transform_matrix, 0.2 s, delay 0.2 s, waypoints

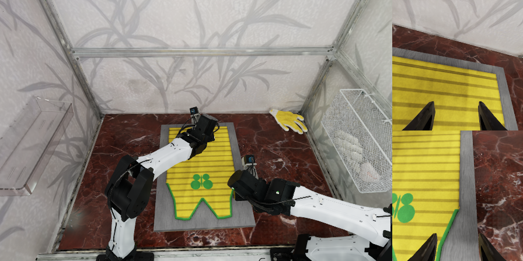R 222 -115 176, 68 6 -74, 4 -100 -4, 52. L 465 24 187, 81 -10 -58, 7 -96 26, 51. Camera -145 65 897, 65 -2 -76, -2 -100 0
right matrix: 0.736 0.040 0.676 0.222 0.003 -0.998 0.057 -0.115 0.677 -0.040 -0.735 0.176; gripper: 0.052
left matrix: 0.583 0.073 0.809 0.465 0.256 -0.962 -0.098 0.024 0.771 0.264 -0.579 0.187; gripper: 0.051

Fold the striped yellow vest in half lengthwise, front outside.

right matrix: 0.714 -0.010 0.700 0.205 -0.026 -1.000 0.013 -0.104 0.699 -0.027 -0.714 0.177; gripper: 0.050
left matrix: 0.574 0.103 0.812 0.476 0.265 -0.962 -0.066 -0.017 0.775 0.253 -0.579 0.182; gripper: 0.050
